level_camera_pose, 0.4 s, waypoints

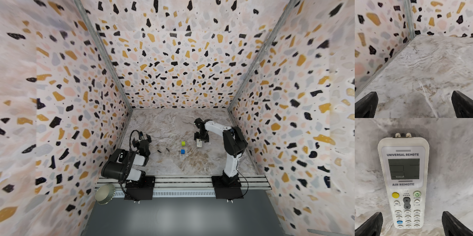R 208 834 452, 1 100 -2, 99 -2 -17, 77. L -306 760 449, -47 21 86, 88 13 45, 94. Camera 877, 0 75 66, 100 0 0
R552709363501600498599498483077 L423690362453521586588513545094

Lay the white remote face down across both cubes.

R551714363501600498598499482077
